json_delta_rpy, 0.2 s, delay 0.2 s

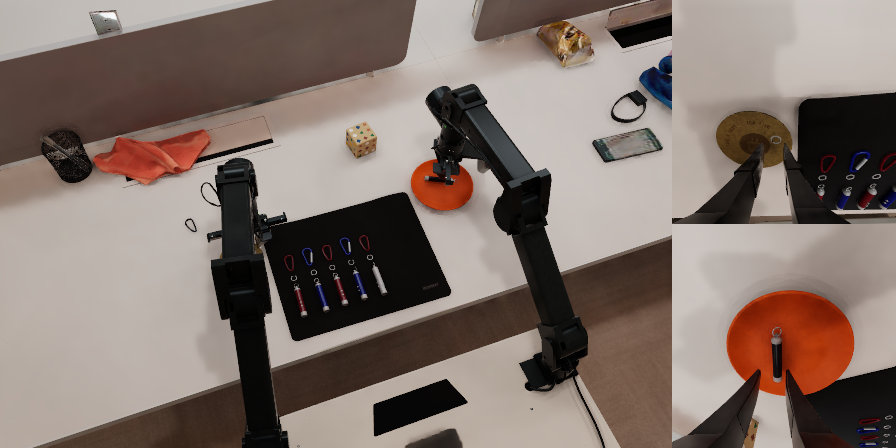R 500 -266 47, 3 1 -100, -90 43 -3, 24. L 459 217 34, -2 1 -100, -4 -100 -1, 22. Camera -238 265 1246, 49 -17 -86, -33 -94 0

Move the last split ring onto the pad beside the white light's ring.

{"left": {"position": {"x": 0.1, "y": -0.3, "z": -5.2}, "grip": 0.25}}
